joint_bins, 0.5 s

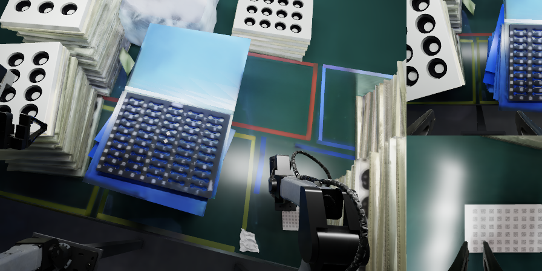R joints 9 129 57 -18 25 90, 325 -328 33, 7 -41 -91, -99 -17 0, 20. L joints 13 77 99 -84 7 12, 275 354 455, 47 -2 -88, -1 -100 2, 93. Camera 152 -64 943, 35 8 -93, 22 -97 0

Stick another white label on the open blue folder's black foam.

128 128 129 128 128 128 55 128 128 128 128 128 128 255
